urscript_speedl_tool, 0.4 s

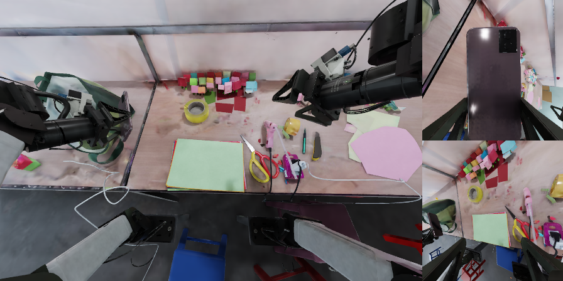R 202 270 244, -39 80 45, 85 50 -15, 92. L -279 337 243, 43 63 64, 67 -70 24, 77. Camera 556, -1 88 47, 100 1 0

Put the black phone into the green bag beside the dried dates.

speedl(in_tool([0.012, 0.139, -0.083, -0.74, 0.08, -0.40]), a=5) # right
rq_move(0) # right
speedl(in_tool([0.070, -0.156, -0.077, 0.52, 0.11, 0.31]), a=5) # left
rq_move(154) # left
